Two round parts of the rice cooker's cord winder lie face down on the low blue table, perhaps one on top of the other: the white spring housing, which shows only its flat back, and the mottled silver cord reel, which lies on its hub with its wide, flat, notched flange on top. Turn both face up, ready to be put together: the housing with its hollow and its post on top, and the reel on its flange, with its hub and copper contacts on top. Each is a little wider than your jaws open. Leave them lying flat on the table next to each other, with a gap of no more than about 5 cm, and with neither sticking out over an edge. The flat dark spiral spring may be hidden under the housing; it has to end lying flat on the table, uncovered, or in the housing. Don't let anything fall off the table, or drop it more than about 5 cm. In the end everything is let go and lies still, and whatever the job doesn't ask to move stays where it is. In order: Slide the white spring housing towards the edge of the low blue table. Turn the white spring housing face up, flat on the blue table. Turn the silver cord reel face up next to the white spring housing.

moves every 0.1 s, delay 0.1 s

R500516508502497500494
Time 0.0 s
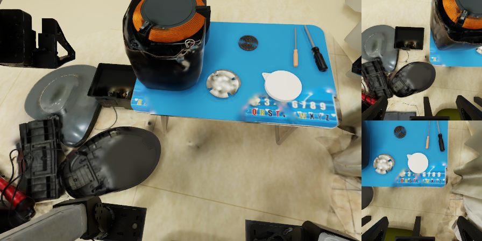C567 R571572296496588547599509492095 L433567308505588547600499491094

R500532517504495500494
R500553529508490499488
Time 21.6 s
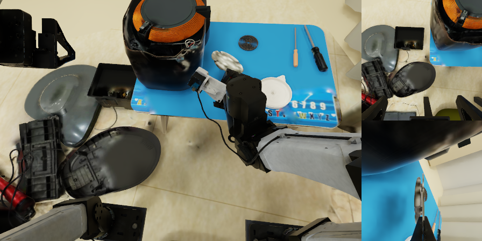C567 R526618334494536593558425533003 L433567308505588547600499491094

R506497497489519574498
R506500498488520576498
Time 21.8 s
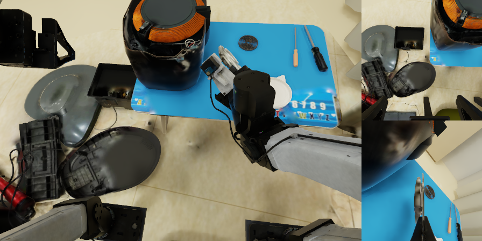C567 R527616334491536593582450528003 L433567308505588547600499491094

R505502499488520577498
R505509499486522577498
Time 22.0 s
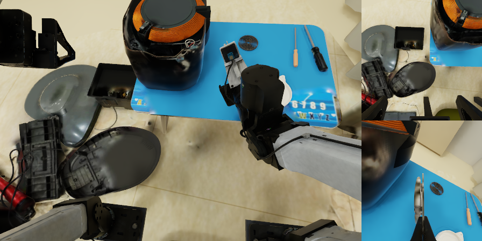C567 R528614335488536592597484519003 L433567308505588547600499491094

R504515498485522576498
R503519498483524576498
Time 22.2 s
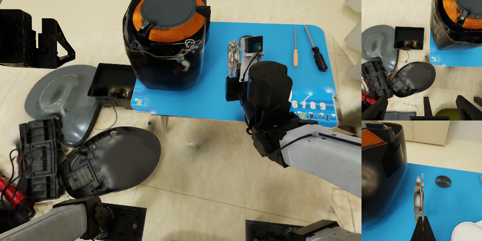C567 R529615335485537592598520507003 L433567308505588547600499491094

R503521499482526575498
R502525499481527573498
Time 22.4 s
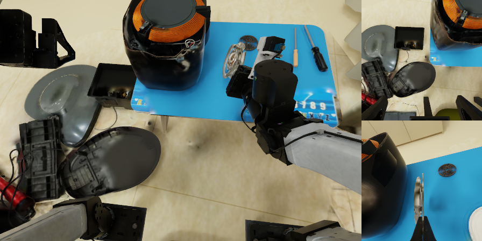C567 R530616335483538591585553493003 L433567308505588547600499491094

R502529499480528571498
R501534498480525561498
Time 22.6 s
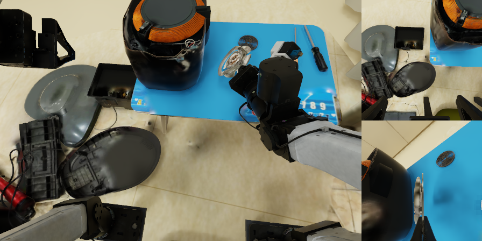C567 R531616336483538591560577479003 L433567308505588547600499491094

R501536497481522552498
R499535498485517539498
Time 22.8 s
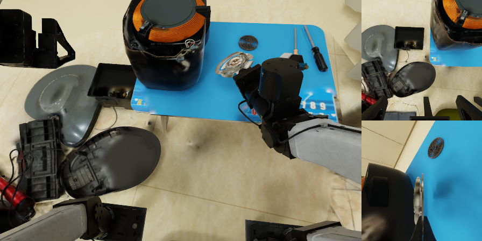C567 R533621336483542589535587466003 L433567308505588547600499491094

R498535498488513530498
R498530499492508519498
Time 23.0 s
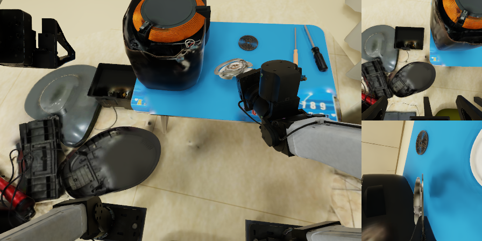C567 R533625336483545588518589458003 L433567308505588547600499491094

R498523499496505512498
R499515498498502507540
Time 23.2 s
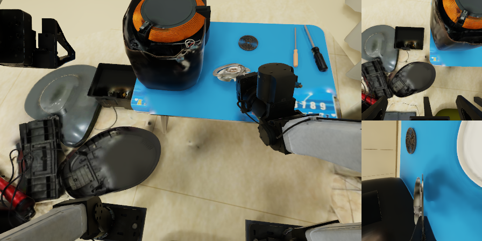C567 R533628337483546587510589455003 L433567308505588547600499491094

R499512496498501504540
R500513494496500502540
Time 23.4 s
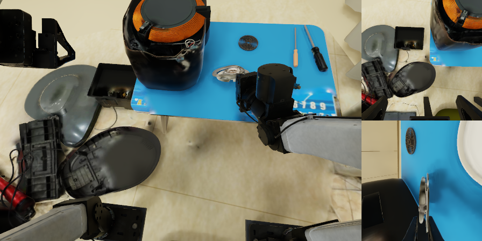C567 R532626338483543589508590458041 L433567308505588547600499491094

R501518492494500501540
R501519491494500501540
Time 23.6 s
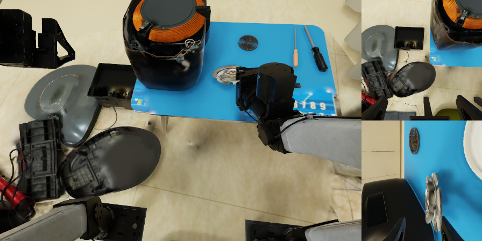C567 R532626338483542589507591459067 L433567308505588547600499491094

R501519491494500501523
R501518491494500500507
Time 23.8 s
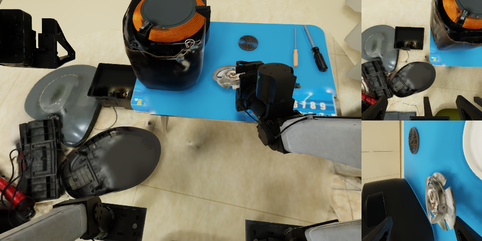C567 R532627338483543589507590458088 L433567308505588547600499491094

R501514493495500500500
R501508496497500500500
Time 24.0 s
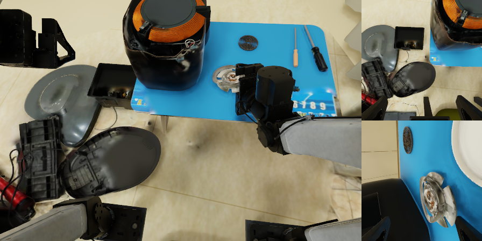C567 R532629337482545588507589456090 L433567308505588547600499491094

R501507497
R501506497
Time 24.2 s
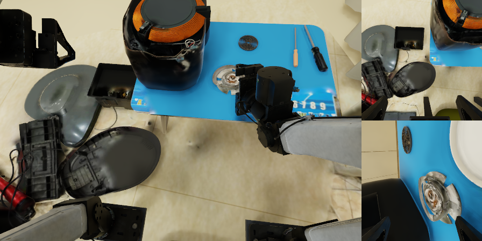C567 R532630337482545588506589455090 L433567308505588547600499491094

R500505497
R500503498
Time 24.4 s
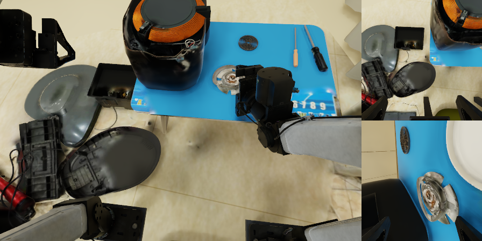C567 R533630336482546587506589455090 L433567308505588547600499491094

R500502499
hold
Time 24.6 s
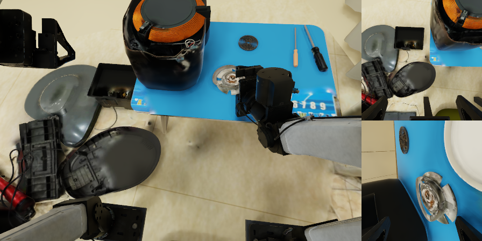C567 R533631336482546587506589454090 L433567308505588547600499491094

hold
hold
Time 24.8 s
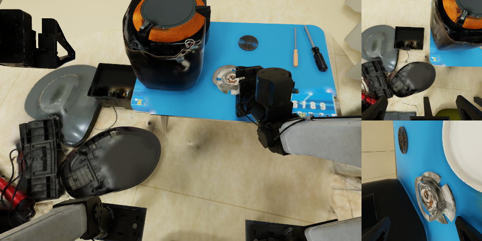C567 R533631336483547587507588454090 L433567308505588547600499491094

R501498491
R503496483
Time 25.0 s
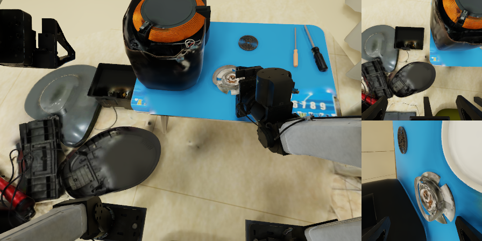C567 R533631336483547586507588453090 L433567308505588547600499491094

R503488481501500500487
R503480484501500500487
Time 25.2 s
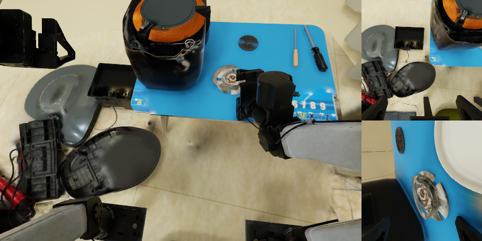C567 R534632332483548586507588452084 L433567308505588547600499491094

R502472489502500500480
R502468491502500500487
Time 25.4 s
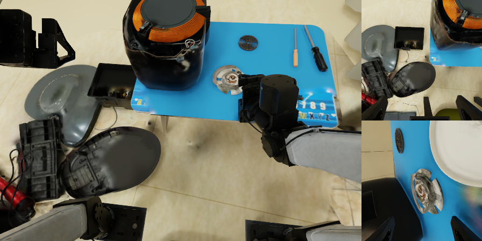C567 R534628330483547586507588453072 L433567308505588547600499491094

R503467485501500500495
R504467479
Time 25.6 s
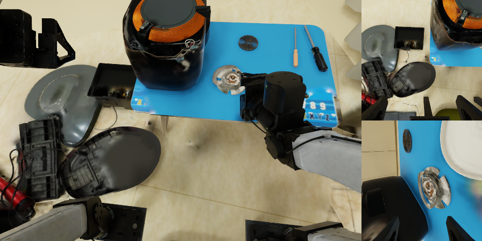C567 R534623329482546587506589454065 L433567308505588547600499491094

R505467474499500500513
R505469470498500499513
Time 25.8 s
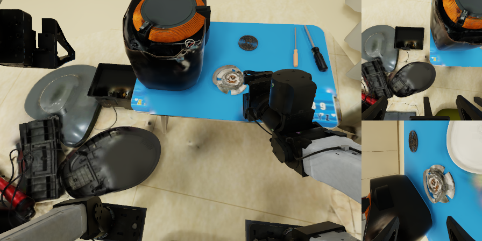C567 R535616326482544588506590456071 L433567308505588547600499491094

R505480472497500499513
R504488476496500499507
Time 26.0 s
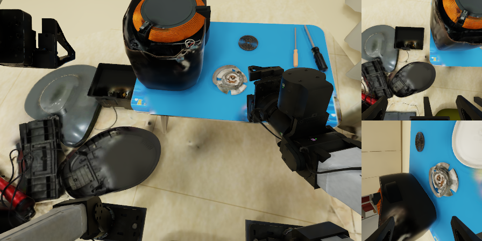C567 R536610322482543588506590457081 L433567308505588547600499491094

R503497485496500499500
R502501491496500499500
